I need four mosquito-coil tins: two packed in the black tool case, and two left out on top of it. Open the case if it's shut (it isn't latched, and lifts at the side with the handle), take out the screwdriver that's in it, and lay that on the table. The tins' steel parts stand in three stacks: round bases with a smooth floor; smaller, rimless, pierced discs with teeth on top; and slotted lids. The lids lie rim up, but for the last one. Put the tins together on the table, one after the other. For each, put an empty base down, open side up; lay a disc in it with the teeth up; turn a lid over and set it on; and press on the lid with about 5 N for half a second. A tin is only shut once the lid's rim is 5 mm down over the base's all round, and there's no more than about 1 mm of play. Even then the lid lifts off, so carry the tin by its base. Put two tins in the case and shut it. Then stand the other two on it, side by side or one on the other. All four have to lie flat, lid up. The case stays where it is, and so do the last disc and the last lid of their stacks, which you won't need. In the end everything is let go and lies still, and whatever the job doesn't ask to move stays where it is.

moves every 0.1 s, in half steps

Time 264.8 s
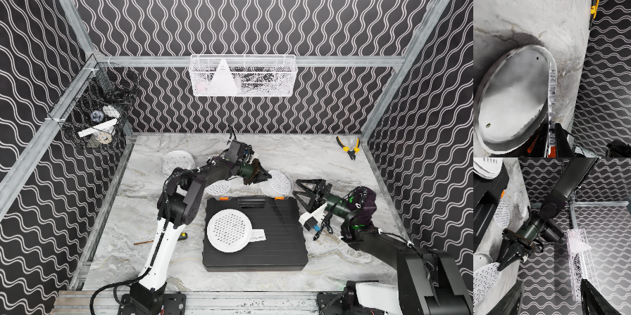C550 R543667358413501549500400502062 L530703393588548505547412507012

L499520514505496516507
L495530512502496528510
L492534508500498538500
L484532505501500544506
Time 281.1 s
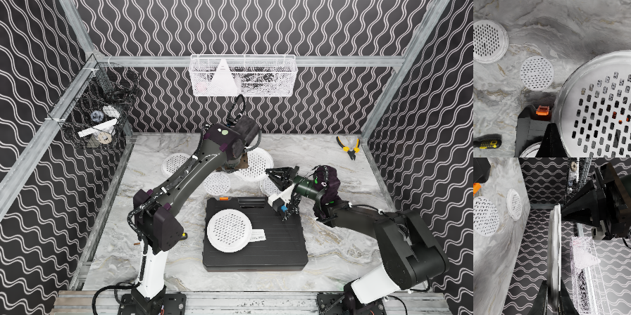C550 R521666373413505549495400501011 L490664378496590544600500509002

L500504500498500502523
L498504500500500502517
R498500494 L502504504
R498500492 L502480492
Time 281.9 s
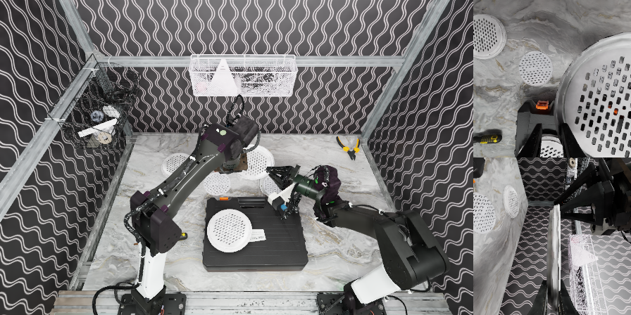C550 R521665374414504551496400500011 L490664375498591541600498508024

R498506496 L490536561513498441500
R498496496 L487550585506500430500
R498488496506498504490 L484564601498502426500
R498482496508498504490 L482572603482504427500
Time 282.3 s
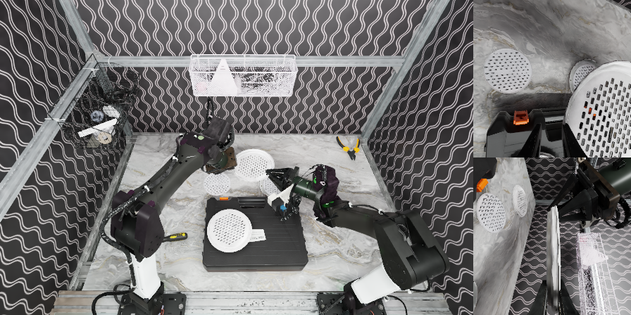C550 R522669374415510552493400506012 L490672383535586536591459509025

R496476494510496505490 L476584604470506432500
R505474482481494523490 L468592596461502450500
R516468471452492543490 L453592589460500466500
R516460469422492563490 L440570570477490491500
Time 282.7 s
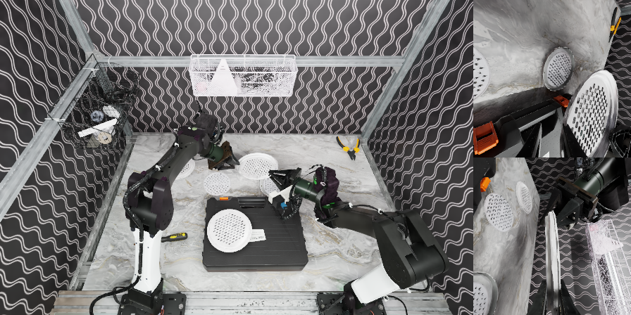C550 R525673376418514556502403526013 L496680390569572509571430513025

R512448469402490574490 L423554559492482508500
R506440474390490577490 L411546555503476524500
R511438489380498575490 L411544555508476528500
R519448511372508568490 L417548553508478530500
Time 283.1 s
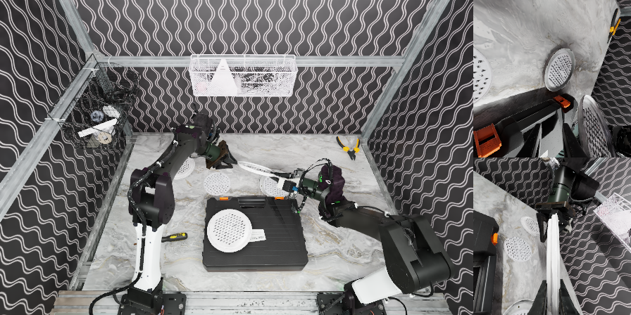C550 R525664372412507547531434568012 L490684394568573509570432520025

R519472523359512562490 L432538544507482524500
R513542519333510554490 L479506519509494512500
R513590519313510549490 L514482503510504501500
R520608525306514546490 L528476498510508495500
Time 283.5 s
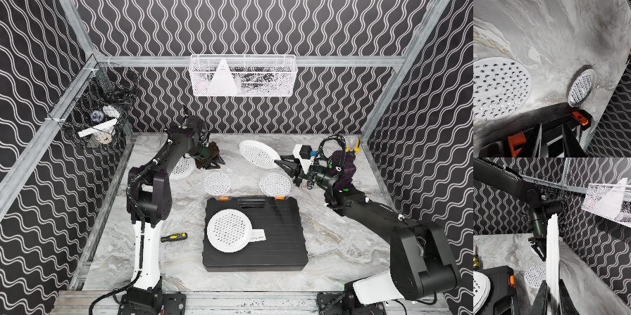C550 R527652375410503543543491590012 L482690398559579514575439526025

R526616529304516544490 L524474499510506493500
R540638536302516538490 L512474501508504494500
R552654537300516534490 L504476502506502496500
R562668534305516528490 L502476500504500496500
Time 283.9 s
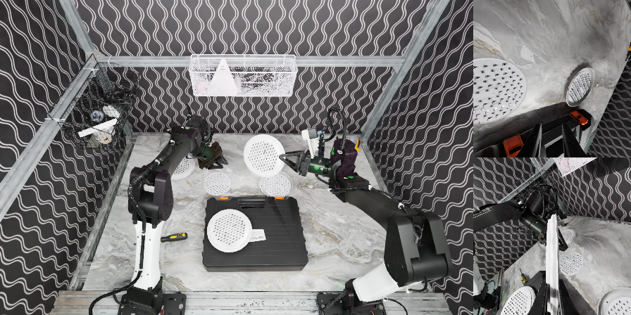C550 R533658383410514541540562568012 L484690398560579514576439523025

R566676524313514523490 L502478500504500496500
R563668510339510516490 L502480500
R560658500360504510490 L502486500
R558640491392496504490 L502494500
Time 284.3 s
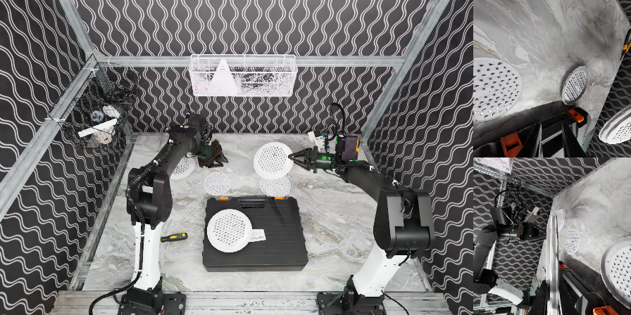C550 R544672393410527533534592519012 L484687398561577516575437521025

R553626483416490501490
R549614475436484498490
R542606467446482499490
R523588457452484499490
